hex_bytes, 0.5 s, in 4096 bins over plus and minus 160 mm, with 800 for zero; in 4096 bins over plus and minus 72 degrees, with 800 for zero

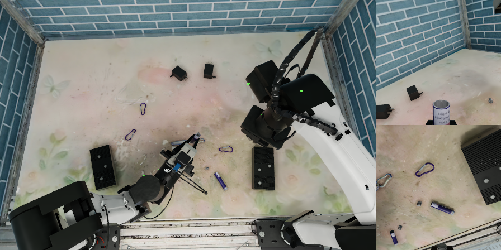R 163 634 196, -11 99 -2, 83 9 -54, 7. L 7 662 200, 59 -5 81, 79 21 -57, 12. Camera 828, -1 94 34, 100 2 0

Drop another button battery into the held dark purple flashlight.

5FB3A075B89B7987FEFFF800800800800800800FFF
